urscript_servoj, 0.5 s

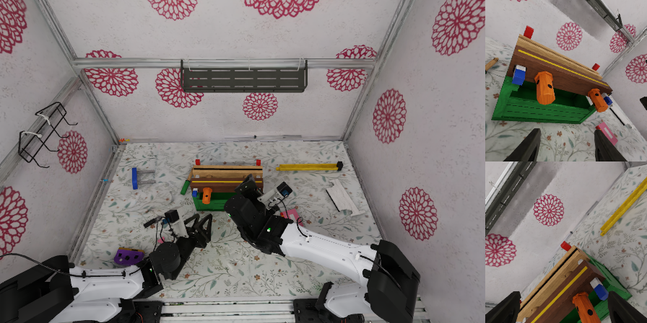R joints 56 79 54 -12 61 80, 309 -104 241, 95 -17 -28, -32 -63 -70, 88. L joints -59 72 11 53 -35 -37, 246 79 164, 91 -41 -10, -30 -80 52, 56. Camera -117 -51 881, 64 0 -77, -1 -100 -1
servoj([0.9774, 1.3815, 0.9343, -0.2016, 1.0692, 1.4027]) # right
rq_move(11) # right
servoj([-1.0295, 1.2604, 0.1859, 0.9331, -0.6126, -0.6475]) # left
rq_move(100) # left

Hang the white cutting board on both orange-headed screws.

servoj([0.7609, 1.4196, 1.1031, -0.5435, 0.8909, 1.0380]) # right
rq_move(10) # right
servoj([-1.1378, 1.2015, 0.2843, 0.6759, -0.6951, -0.2466]) # left
rq_move(99) # left
